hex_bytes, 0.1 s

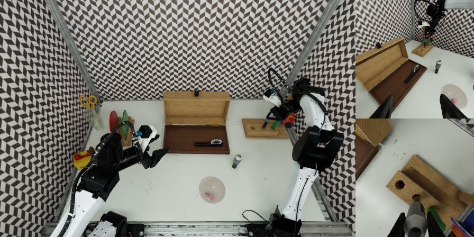R 448 723 603, -29 90 34, 79 2 62, 28. L -68 574 355, 79 26 56, 58 1 -82, 64. Camera 879, -1 77 63, 100 2 0

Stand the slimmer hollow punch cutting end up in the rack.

8107F280B800800800FFF800800800800800800516
